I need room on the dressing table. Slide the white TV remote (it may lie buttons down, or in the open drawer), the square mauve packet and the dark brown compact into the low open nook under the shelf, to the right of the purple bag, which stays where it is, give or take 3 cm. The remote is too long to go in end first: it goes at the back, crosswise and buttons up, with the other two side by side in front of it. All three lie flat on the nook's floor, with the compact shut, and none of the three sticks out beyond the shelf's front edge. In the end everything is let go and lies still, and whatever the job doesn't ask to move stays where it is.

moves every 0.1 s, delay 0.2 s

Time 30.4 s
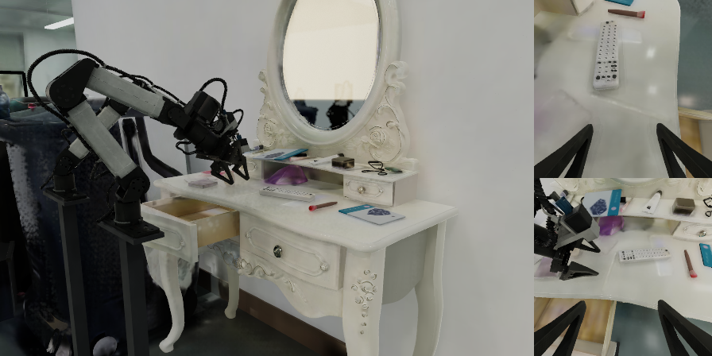C512 R473552562552558563577500437093 L476572599560570460445499416082

R481508528502499500500 L440420551502467495506
R476510539504501499500 L433426550501467498506
R474508549506502498500 L427431549501467500500
R478502553509505496500 L423435547500467501500
R482496556511508494500 L419440545500466503500
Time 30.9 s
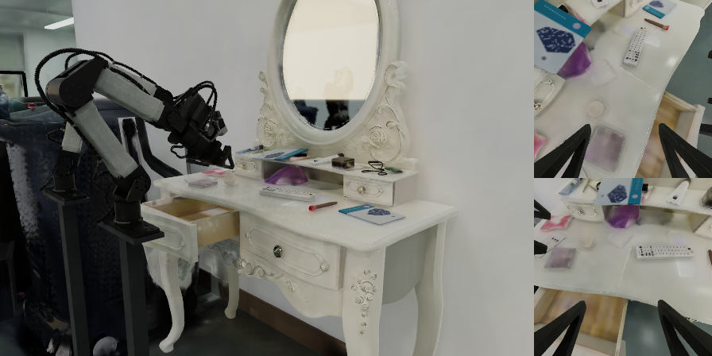C512 R462558572544562565583499444093 L452551614568572483478498402087

R483495557513509494500 L416444542500467504500
R483493558514510494500 L413448540499467505500
R484489561516510494500 L410450538499467506500
R486484563517510495500 L410448537500468506505
R489481565519509496500 L412443535501469505505
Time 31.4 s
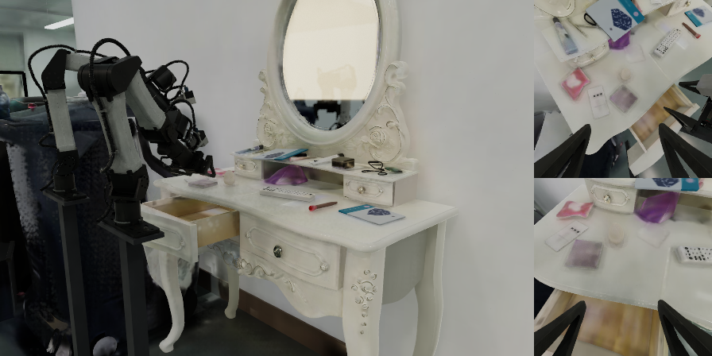C512 R446569592542563565586495449093 L424535630562578506516495401087

R493485557518509497500 L415441531502471504500
R495491550516509498500 L417445525503472504500
R497492541514508499500 L425453518503476503500
R499491536513507500500 L431458513503479503500
R502487529513506500500 L442462508504483502500
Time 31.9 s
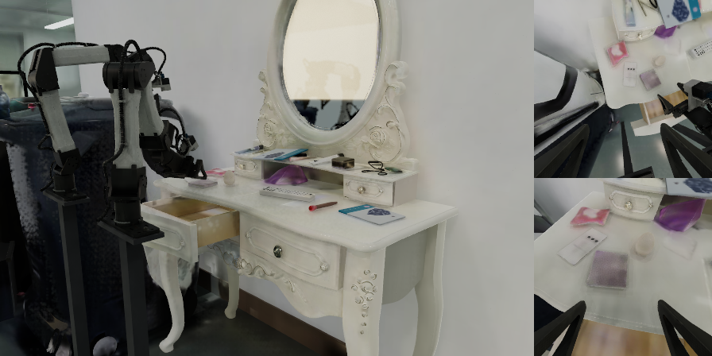C512 R438574610547558567585493447093 L397522645547585522551494414091

R503486524512506500500 L450463505505486501500
R503485519511505500500 L462469501506490501500
R504484516510505501500 L470474500506493501500
R504484514509504501500 L478478499507496500500
R505485514509504501500 L483480500507497499500
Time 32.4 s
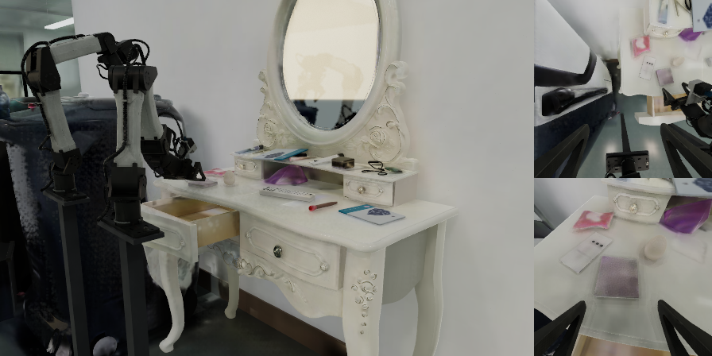C512 R436576616549555568583494445093 L381515650538588527567494426091

R505485513508504501500 L485481500508498499500
R504486513508504501500 L487480500509498498500
R504486513508504501500 L488480500509498498500
R504487512508504501500 L488480500509498498500
R504487512508503501500 L488479501509498498500
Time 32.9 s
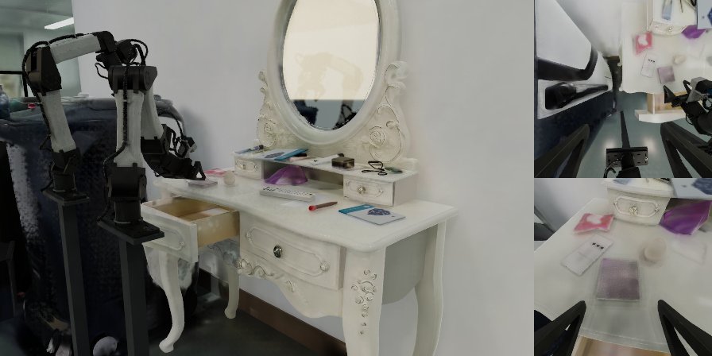C512 R436576616549554568583495445093 L379515650536589526568494427091

R504487511508503501500 L488480500509498498500
R504487511508503501500 L488479500509498498500
R504487511508503501500 L488479501509498498500
R504487511507503501500 L488479501509498498500
R504487511507503501500 L488479501509498498500
R504488511507503500500 L488479501509498498500
R504490509506503500500 L488479501509498498500
R504490509506503500500 L489481500509499498500
R504491508505503501500 L491485497507499498500
